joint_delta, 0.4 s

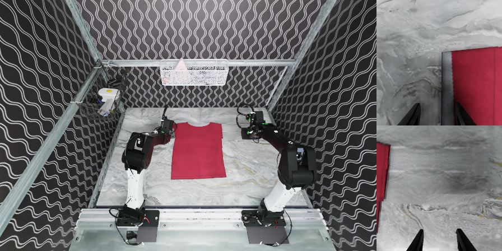R joints 1 102 73 -32 1 1, 436 -296 98, 48 -1 -88, 0 -100 1, 38. L joints -15 122 72 1 -17 -19, 512 210 21, 68 12 -72, 16 -99 -1, 38. Camera -120 58 895, 62 0 -78, 0 -100 0

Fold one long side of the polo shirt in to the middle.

R500500500500500500501 L498525531500517521501
